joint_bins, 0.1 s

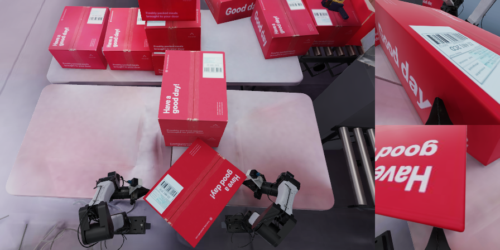R joints -41 78 42 -78 -51 -105, 183 -292 133, 32 75 -57, 84 -51 -20, 0. L joints 12 80 29 -67 73 103, 148 176 131, 7 -96 -26, -96 -14 26, 0. Camera -17 0 1248, 42 -1 -91, -1 -100 1

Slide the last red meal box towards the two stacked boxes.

128 132 127 130 124 128 0 128 127 129 125 126 129 0
